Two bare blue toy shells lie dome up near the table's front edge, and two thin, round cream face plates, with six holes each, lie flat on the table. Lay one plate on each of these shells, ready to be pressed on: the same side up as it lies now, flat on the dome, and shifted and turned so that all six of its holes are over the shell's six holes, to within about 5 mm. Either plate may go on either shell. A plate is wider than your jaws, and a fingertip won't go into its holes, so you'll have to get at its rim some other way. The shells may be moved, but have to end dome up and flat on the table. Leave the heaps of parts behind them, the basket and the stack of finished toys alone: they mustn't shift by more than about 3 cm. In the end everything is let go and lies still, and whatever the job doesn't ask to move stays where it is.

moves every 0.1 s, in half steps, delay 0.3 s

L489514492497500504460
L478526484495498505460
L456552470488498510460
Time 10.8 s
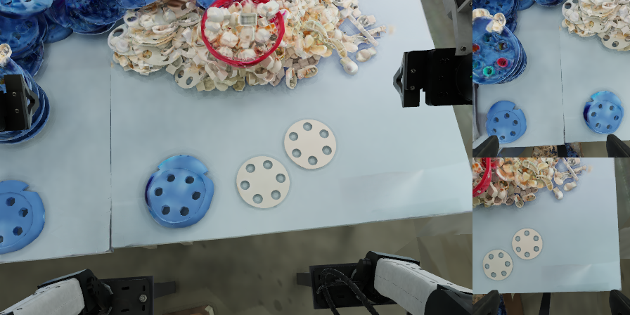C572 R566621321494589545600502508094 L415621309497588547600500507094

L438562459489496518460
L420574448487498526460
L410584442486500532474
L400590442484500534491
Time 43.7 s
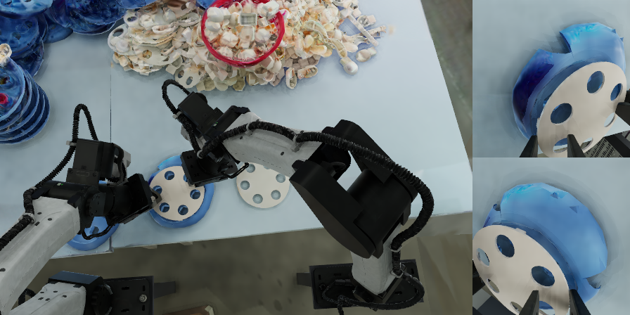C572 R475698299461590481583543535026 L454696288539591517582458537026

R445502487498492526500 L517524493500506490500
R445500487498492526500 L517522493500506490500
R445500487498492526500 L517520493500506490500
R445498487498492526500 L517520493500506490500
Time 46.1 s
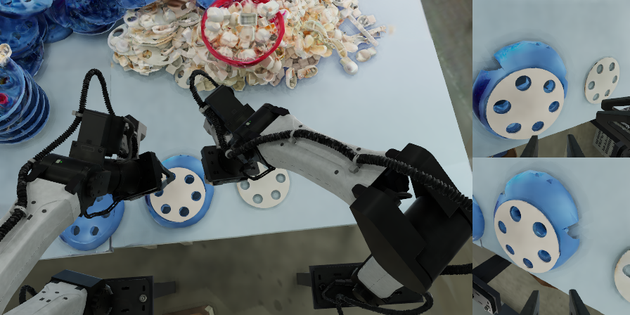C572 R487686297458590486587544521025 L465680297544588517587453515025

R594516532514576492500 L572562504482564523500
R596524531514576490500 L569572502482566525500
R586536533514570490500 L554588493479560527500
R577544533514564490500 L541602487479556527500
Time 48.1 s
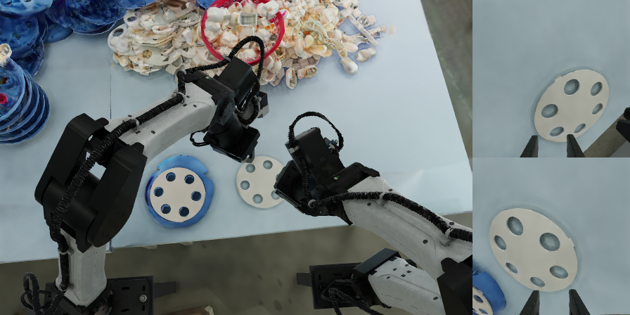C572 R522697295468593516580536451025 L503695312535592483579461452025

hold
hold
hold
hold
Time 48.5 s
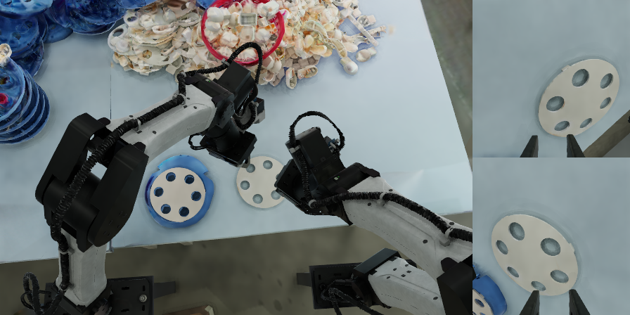C572 R522697297469593519579536451025 L500696310531593480580463452025

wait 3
R505516493498498502509 L504516499500498500509
R510530490498498502509 L507532495500498500509
R508536491498498500505 L509538495500498498505
R498534498 L516534503
R491522507 L520522512507498495500
R489516506504496503500 L522512516509498493500
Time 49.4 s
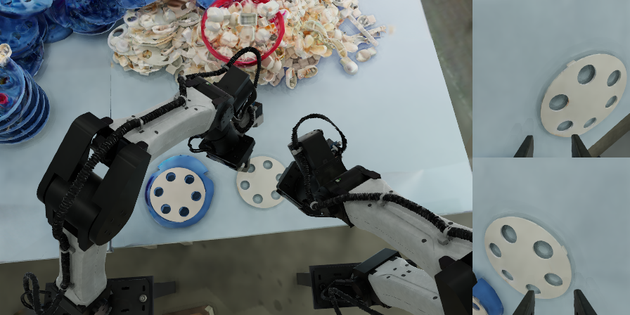C572 R523699296469593519579536450034 L499698308530593478580463453033

R491512505503496505500 L520508514507498495500
R494512501 L516508513507498495500
R494510499 L514506513505496497500
R494508497 L514504513505496497500
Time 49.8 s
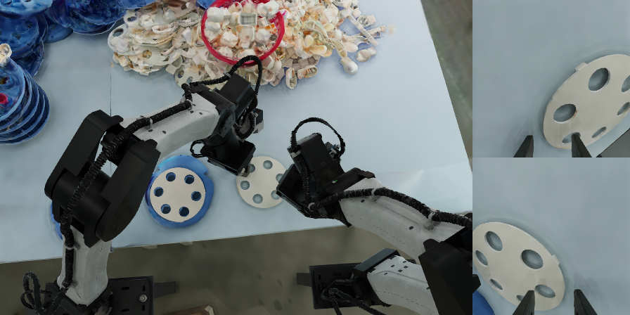C572 R524703296470594518579535450034 L499703307529593477580463452033

R494506497 L512504512505496497500
R497506495 L514504513507496495500
R497506495 L514504513507498495500
R497506493 L512504512505498497500
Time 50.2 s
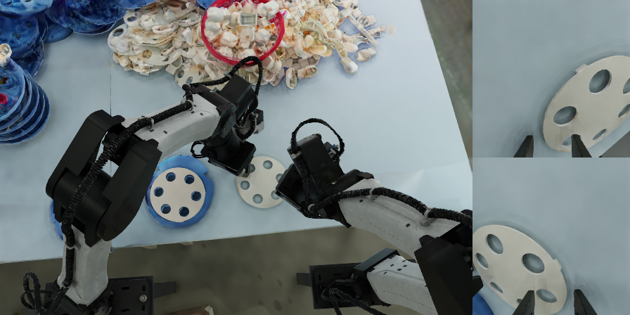C572 R524704296469593519578537450034 L499704307529593477580463452033

R497504493 L512504510505498497500
R499502496 L512504510505498497500
L512504512505496497500
L512504512505496497500
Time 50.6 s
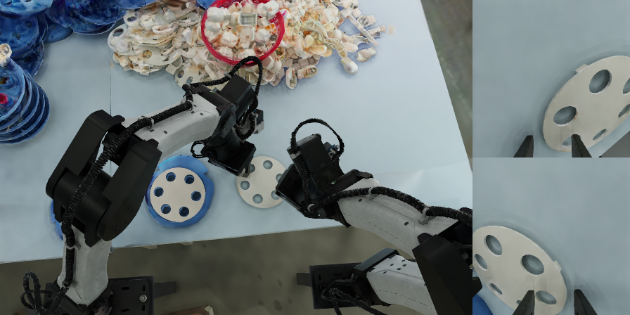C572 R524704296469593519579536450034 L500704307529593477580463452033

R494496501 L512502514505496497500
R491492507 L512500514505498497500
R488492510 L514500515507498495500
R483492515 L516500513507498495500
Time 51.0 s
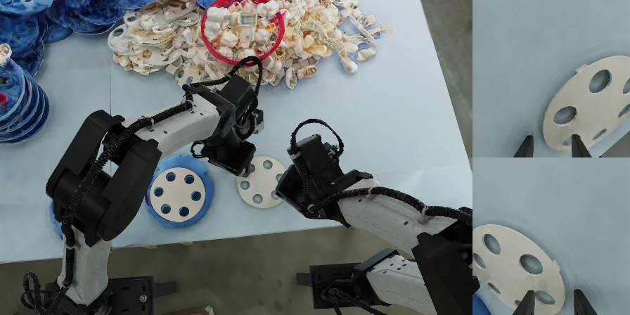C572 R524705296469593519579536451034 L500704307529593477580463452033

R483492515 L516500513505496497500
R479492515 L518500511505496497500
R477490516 L521500510505498497500
R479490515 L521500510507498495500
R479490517 L523500508507498495500
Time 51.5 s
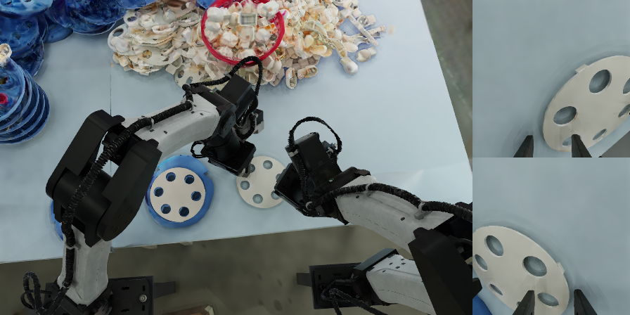C572 R523705297469593518579536451034 L500704307529593477580463452033

R479488517 L525498506507498495500
R481488517 L526500504505498497500
R485488518 L524500504505498497500
R487488516 L524500504505500495500
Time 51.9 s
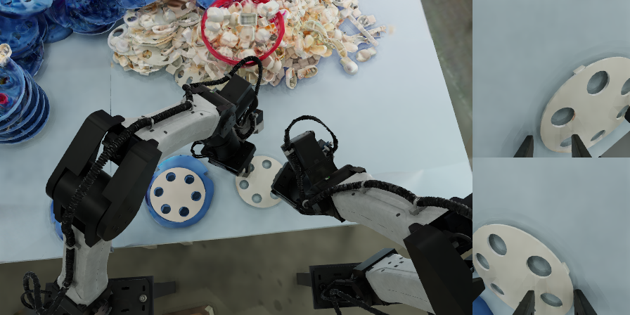C572 R521705297469593517580536452034 L500704307529593477580463453033

R489488516 L525500506507500495500
R489488516 L525500506507500495500
R489488516 L524500504507500495500
R490490512 L524500504505500495500
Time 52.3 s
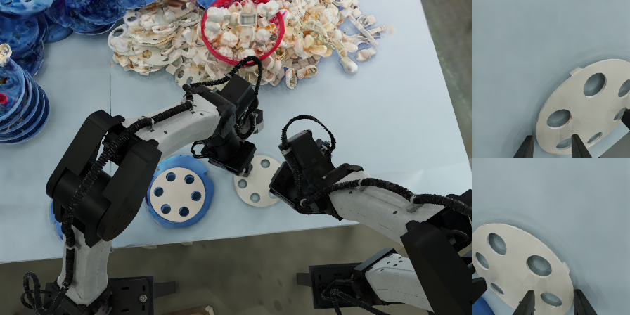C572 R520705297469594517580535452034 L500704307529593478581464454033

R492490511 L524498504505500495500
R492490511 L524500504505500495500
R494492513 L524500504505500495500
R492492511 L524500504505500495500
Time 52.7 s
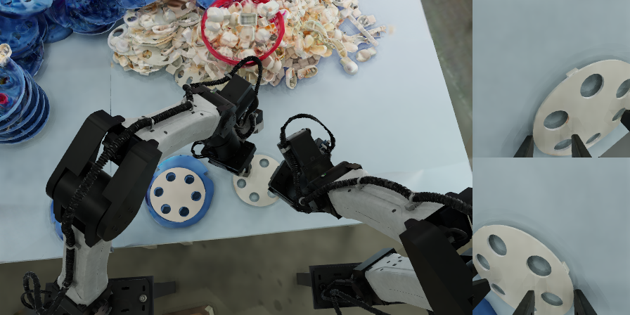C572 R520704298469594516580535451034 L500704307529593478581464454033

R492494511 L524500504505500495500
R492494511 L524498504505502495500
R492494509 L524500504505502495500
R492494509 L524500504505500495500
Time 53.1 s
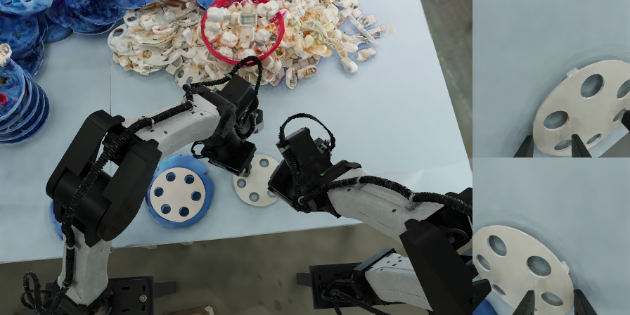C572 R520704298470594516579534450034 L500704307529593478581464454033

R492494509 L525500506507500495500
R492494509 L525500506507500495500
R492494509 L524500504505500495500
R493494507 L524500504505500495500
R493494507 L524498504505500495500
R493494507 L524498504505502495500
R493496507 L524500504505502495500
R495494507 L524500504507500495500
R495496507 L525498506507500495500
R493498505 L525500506507500495500
R491500503 L524500504505500495500
R480498509 L526496504505500495500
R469496517 L528494503505500495500
R466492519 L528488503505500495500
R466484521503498507500 L530480501507502495500
R466472519506498511500 L532462501505502493500
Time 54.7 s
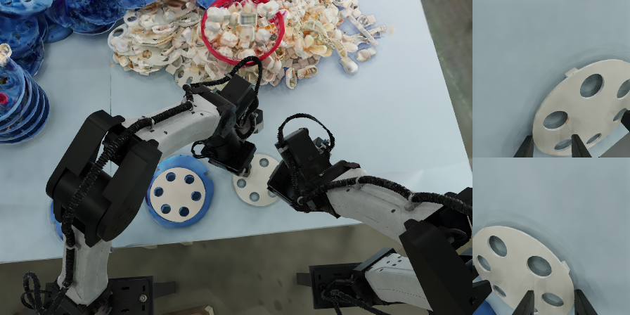C572 R520704298471594517580534450034 L500704307529593478581464454033

R469462517506498513500 L535446500502502488500
R474452512508498515500 L539430496501502484500
R479442507508500515500 L545414496498502477500
R482436501506500515500 L553400501499500471500
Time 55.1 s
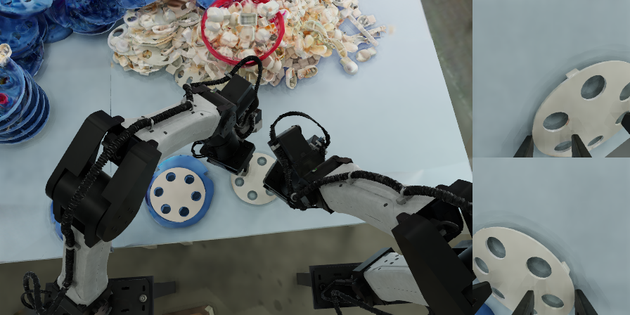C572 R518704299473595516581531450035 L498704307525595480582468453034

R485438495502498514500 L559388508500500465500
R485442493502498514500 L558390508500500465500
R488448490500498514500 L560394506500502464500
R490458488498498512500 L562406504502502464500
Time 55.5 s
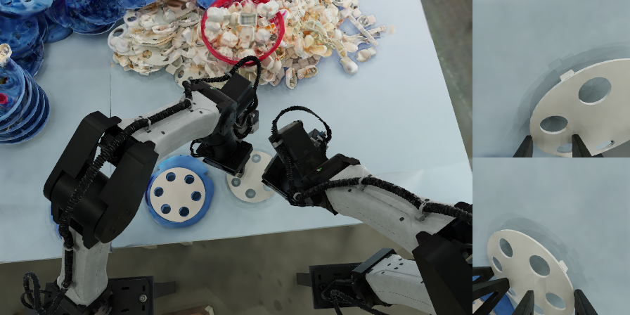C572 R517697301470593521579536451035 L496701306521595477584470454034

R490466488496498511500 L562414504504502466500
R490476488494498509500 L560422506504502466500
R490482490494498509500 L559428508506502466500
R490486490494498509500 L559430508506502466500
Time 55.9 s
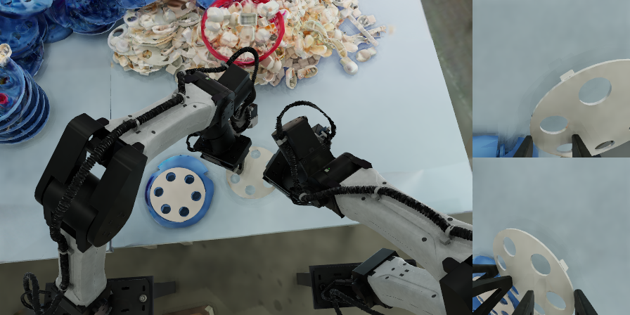C572 R517691302468592524579540453035 L496696306523594475584468456034

R490488490496498511500 L559430508506502466500
R490488490496498511500 L559430510506502466500
R488488490496498511500 L559432510505502468500
R490490490496498511500 L559432510507502469500
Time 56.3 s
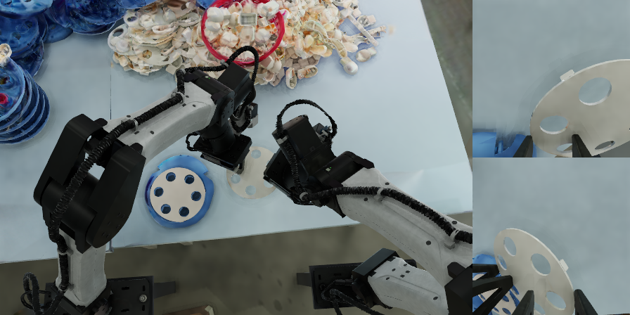C572 R517690301468592523579539452035 L496695306523594475584467456034

R490490490494498509500 L559432508507504469500
R490490490494498509500 L559432508507504469500
R490490490494498509500 L559432508507502469500
R480496486498492514491 L555438511510502465491
R468502482501486516491 L551444513513502460491
R445490491503480519494 L533442508513492460492
R421478499506476523500 L523444498511486461500
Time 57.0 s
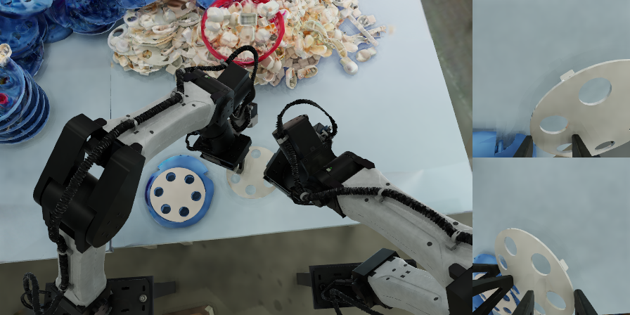C572 R517690301468592523579539452033 L496694306523594475584467456034

R408480492503470521500 L507438493511480461500
R400480491501464516500 L497436495511474461500
R387482483499458516500 L481434493513468460500
R382488476498454514500 L471434491515466458500
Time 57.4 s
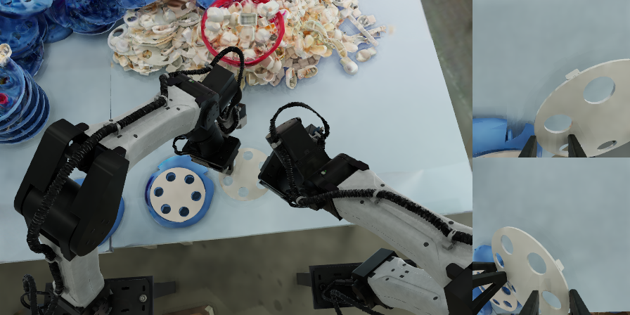C572 R512689300465591521581541457026 L490694305526594477586467460028

R378494465494450511500 L462436487517464458500
R379500457490448509500 L455438488520464457500
R378502451488446508500 L448440481520464457500
R381506445487444506500 L445444476519466459500
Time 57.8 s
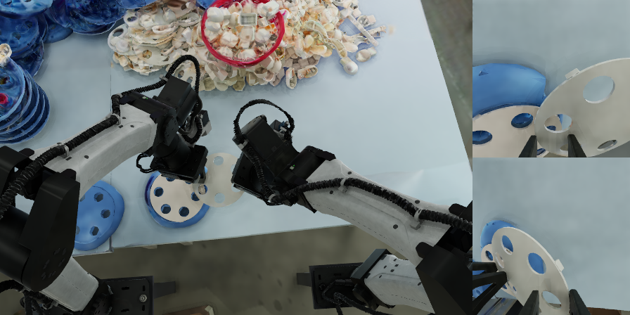C572 R500688298461591515586542470026 L477692299529594482591467474027

R384510440485444504500 L448448473517466458500
R392516433484442501500 L449452467515468458500
R399520428480444499500 L455456468515470460500
R407524425480444499500 L459458469517472460500
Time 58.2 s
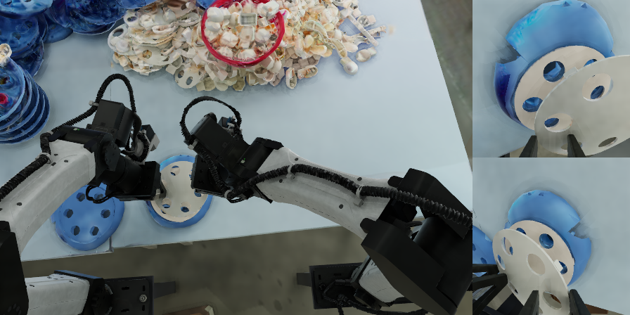C572 R478687296456590505590544494026 L455691290534594493594466500026

R421526426478448496500 L470460475519476463500
R432526424479452494500 L480462476518478465500
R450528425477458492500 L490460488520482467500
R460528424477462492500 L498458498520484467500
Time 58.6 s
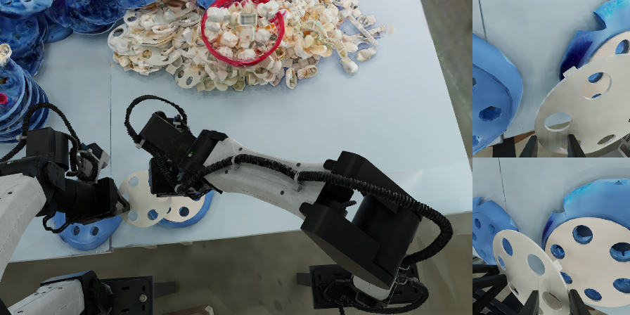C572 R459687293455589495588546515026 L438690282537593502590463522026

R478530427477468492500 L513460504519490469500
R492532430477474492500 L523462510519492469500
R505532432475478490500 L534462516519498471500
R511532433475482490500 L539464519519498471500
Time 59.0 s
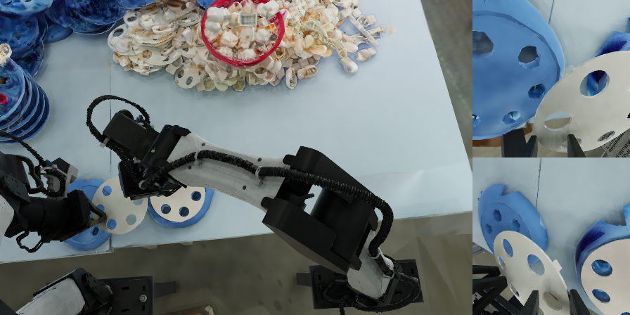C572 R447686292455589489584546528026 L428690277539592507585461534026

R515532434475484490500 L543464522519500473500
R515532434475484490500 L543464522517498472500
R515534434475484490500 L541464521517498472500
R515532436475484490500 L541464523517498472500
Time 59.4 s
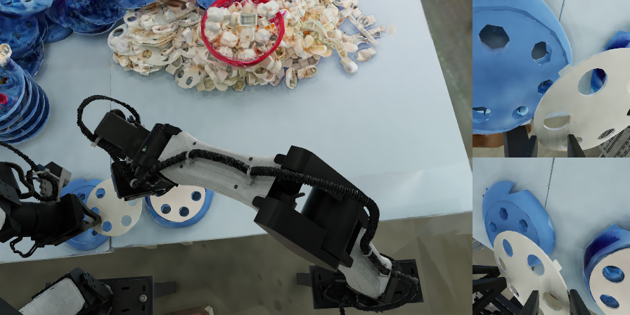C572 R445686291455589487583546531026 L426690275540591509585460535026

R513532435475484490500 L541464523517498472500
R513532435475486490500 L541464523517496472500
R513532435475486490500 L541464523519496473500
R515532436477486492500 L541464523519496473500
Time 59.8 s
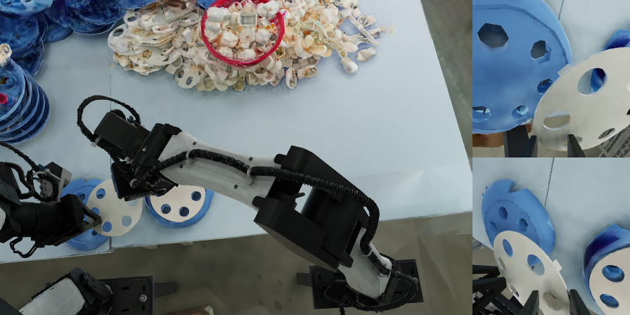C572 R445686291456589487583546531026 L426690275540591508585460535026

R508534439478492488500 L531462523519500473500
R504536442480498486500 L522460524520504475500
R484536440480504486500 L507462521520508475500
R469536444482510487500 L492462523520512475500
R453542443484512487500 L476470524520516475500
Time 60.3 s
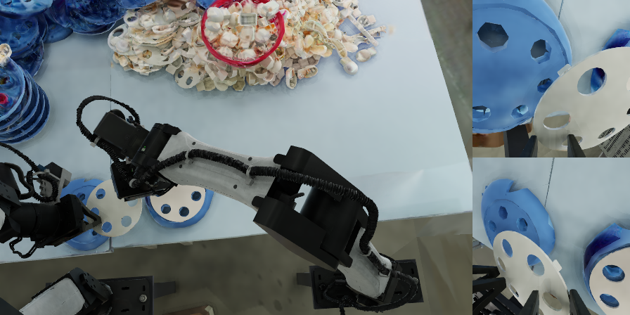C572 R444686291456589487583546531026 L426690275540591508585459535026

R445548440484514487500 L468476523522520477500
R446556438484514487500 L470482523522520477500
R448560438484514489500 L474484522522518477500
R451556445487508494500 L490484523520514477500
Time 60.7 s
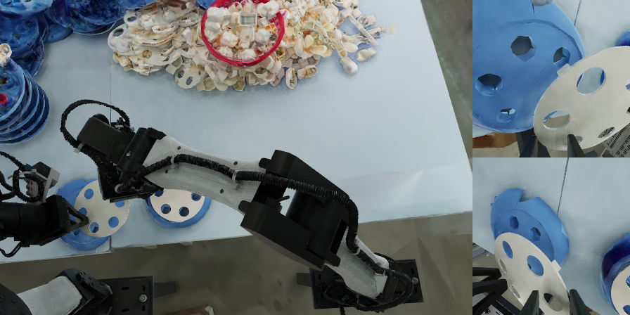C572 R437687290455589490585546525026 L418690275542590508585458530026

R450552451488504500500 L504484523518510477500
R478558452486498498500 L536482516515504472500
R500566451485494493500 L564482507510498465500
R504558452487492496500 L568478505508494463500
